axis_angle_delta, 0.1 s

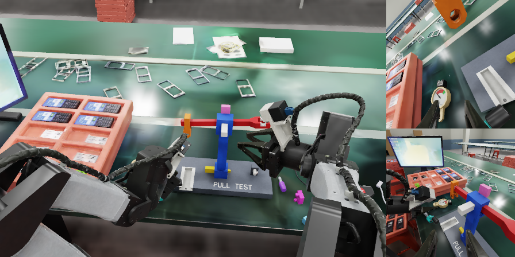R 290 -107 237, 49 86 -17, 87 -50 0, 37. L 324 94 111, 91 -1 -40, -24 -81 -54, 33. Camera -262 -45 730, 76 8 -64, 10 -99 0

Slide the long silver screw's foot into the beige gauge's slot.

right position: 0.0 0.0 0.0; rotation: 0.45 -0.31 0.84 0.2; gripper: 3.7
left position: -0.7 1.7 -1.3; rotation: 0.70 0.62 -0.35 14.3; gripper: 3.4
